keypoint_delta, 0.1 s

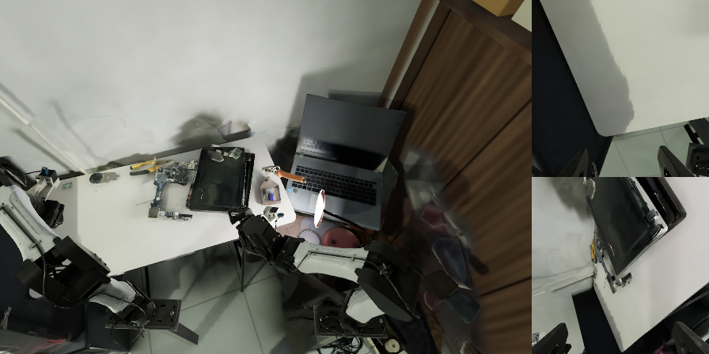R -79 811 389, -58 48 65, 30 87 -38, 91. L -589 720 352, -22 96 19, 97 23 -2, 60. Camera 948, 1 82 57, 100 -1 0

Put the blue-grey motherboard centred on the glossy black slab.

R505511496504511502512507498 L500500500496499500504501500
